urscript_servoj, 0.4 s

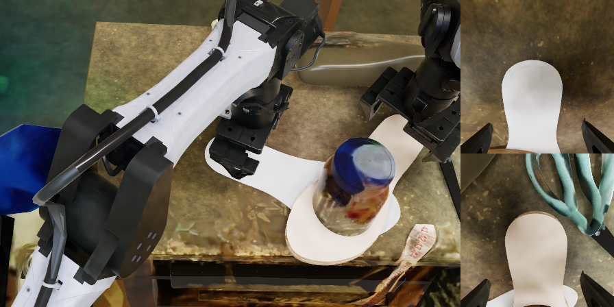R joints -7 126 101 -60 1 34, 440 -281 52, 9 -1 -100, -65 -76 -5, 92. L joints -35 151 142 -79 1 -102, 421 -65 41, 5 -3 -100, 92 -39 6, 92. Camera -1 4 723, 51 -5 -86, 0 -100 6
servoj([-0.1176, 2.1930, 1.7548, -1.0500, 0.0127, 0.5979]) # right
rq_move(0) # right
servoj([-0.6086, 2.6271, 2.4771, -1.3734, 0.0116, -1.7727]) # left
rq_move(0) # left

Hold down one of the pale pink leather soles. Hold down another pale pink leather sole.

servoj([-0.1129, 2.2510, 1.7744, -1.0452, 0.0080, 0.5849]) # right
servoj([-0.6006, 2.6832, 2.5260, -1.4050, 0.0176, -1.7666]) # left
